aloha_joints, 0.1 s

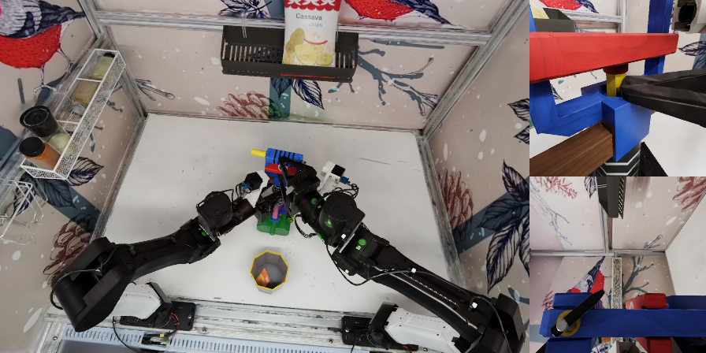R joints 53 68 51 17 15 89, 286 -7 352, 79 61 -2, -1 -3 -100, 68. L joints -42 78 33 46 9 0, 300 1 254, 64 -77 -2, -77 -64 0, 32. Camera -92 14 935, 53 3 -85, 8 -100 1
[-0.726, 1.370, 0.577, 0.804, 0.151, -0.005, 0.36, 0.930, 1.191, 0.898, 0.289, 0.263, 1.552, 0.76]

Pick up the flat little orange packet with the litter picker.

[-0.715, 1.394, 0.520, 0.913, 0.143, -0.004, 0.00, 0.927, 1.189, 0.852, 0.366, 0.251, 1.560, 0.76]
